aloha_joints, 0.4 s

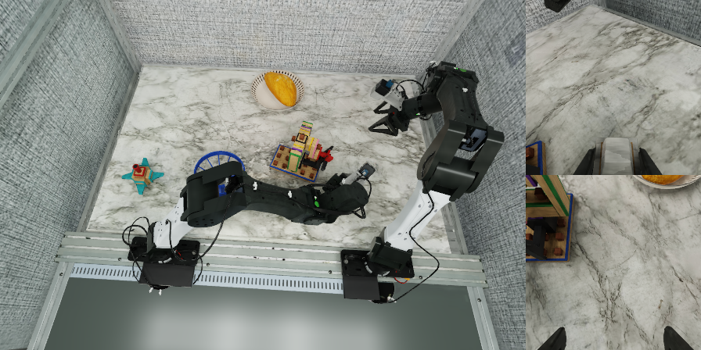R joints -16 111 97 -73 -42 -85, 395 -298 173, 22 62 -75, 94 -34 0, 70. L joints -78 124 83 8 -37 -12, 214 -232 112, 72 -54 -44, -65 -75 -14, 31. Camera -173 11 865, 46 3 -89, 6 -100 0
[-1.358, 2.170, 1.455, 0.147, -0.640, -0.210, 0.33, -0.283, 1.942, 1.697, -1.272, -0.732, -1.478, 0.75]

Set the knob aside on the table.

[-1.357, 2.244, 1.385, 0.455, -0.618, -0.227, 0.00, -0.283, 1.942, 1.697, -1.272, -0.732, -1.478, 0.75]
